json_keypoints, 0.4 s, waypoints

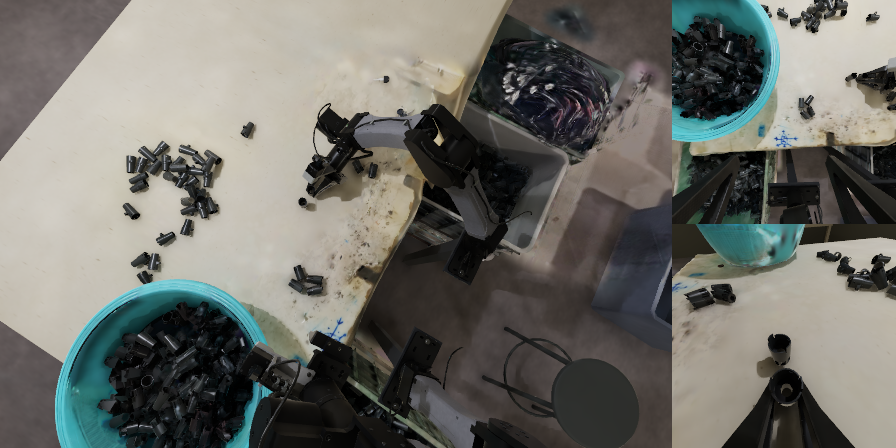R 465 -101 21, 21 87 -46, 97 -24 -2, 23. L 271 228 316, 45 -2 -89, -2 -100 1, 92. Camera 288 80 848, 9 -15 -98, -87 -50 0
{"right": {"points": [440.4, -204.9, 75.5, 444.7, -95.9, 21.2, 486.0, -106.3, 20.2]}, "left": {"points": [216.4, 230.3, 422.8, 269.9, 172.5, 316.4, 271.9, 284.4, 315.4]}}

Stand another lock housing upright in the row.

{"right": {"points": [444.0, -202.6, 70.3, 454.7, -93.2, 20.1, 483.1, -99.9, 19.9]}, "left": {"points": [216.3, 230.2, 422.9, 269.8, 172.4, 316.5, 271.9, 284.3, 315.5]}}
